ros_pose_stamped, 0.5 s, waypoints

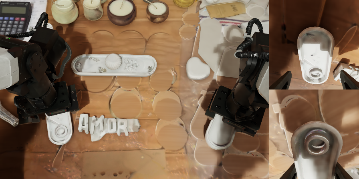R 252 -277 60, 0 0 -100, -46 -89 0, 61. L 274 137 45, -2 1 -100, 28 -96 -1, 86. Camera 43 -66 625, 46 1 -89, 1 -100 0
right_pose: {position: {x: 0.2518, y: -0.2767, z: 0.0597}, orientation: {x: -0.972, y: 0.234, z: 0.001, w: 0.002}}
right_gripper: {position: 0.0608}
left_pose: {position: {x: 0.2735, y: 0.1369, z: 0.0455}, orientation: {x: -0.990, y: -0.141, z: 0.008, w: 0.006}}
left_gripper: {position: 0.0861}

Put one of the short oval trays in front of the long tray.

right_pose: {position: {x: 0.2945, y: -0.2188, z: 0.0663}, orientation: {x: -0.887, y: 0.462, z: -0.002, w: 0.005}}
right_gripper: {position: 0.0445}
left_pose: {position: {x: 0.2755, y: 0.1364, z: 0.0159}, orientation: {x: -0.990, y: -0.143, z: 0.001, w: 0.006}}
left_gripper: {position: 0.0867}
